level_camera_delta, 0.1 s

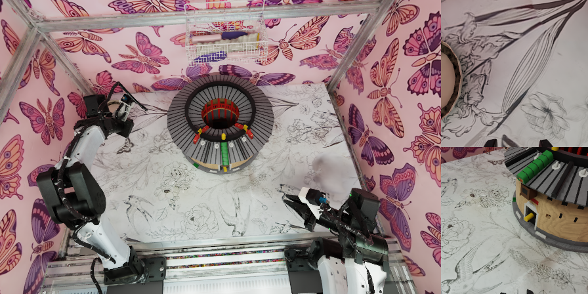R 195 662 149, -79 35 50, 53 -1 85, 12. L -382 756 482, 7 81 59, 91 20 -37, 27. Camera 869, -1 90 44, 100 1 0

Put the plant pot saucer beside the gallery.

R501495496499501499499 L470517520501510499501
